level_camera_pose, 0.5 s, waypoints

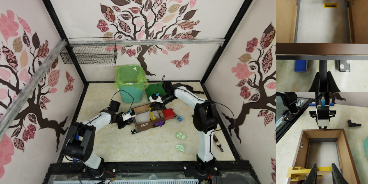R 82 727 465, -82 50 -28, -31 2 95, 26. L -78 829 410, 56 81 17, 31 -1 -95, 12. Camera 889, -1 76 64, 100 1 0
R521682366418550472469502595026 L480707352556581517531499405012

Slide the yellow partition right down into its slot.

R521682367418551474470500595000 L483706354559579519529502404005
